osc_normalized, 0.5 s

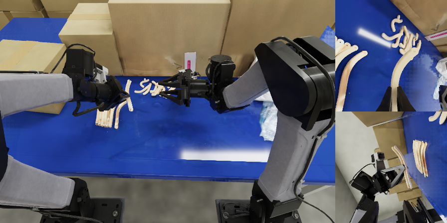R 342 26 135, 11 99 -9, -25 -6 -97, 37. L 344 155 92, 53 -47 -71, 23 -73 65, 9. Camera -75 3 562, 60 1 -80, 1 -100 -1

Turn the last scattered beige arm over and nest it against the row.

[0.027, -0.110, 0.020, -0.005, -0.001, 0.001, 0.17, -0.021, 0.078, -0.123, 0.525, 0.125, -0.177, 1.00]
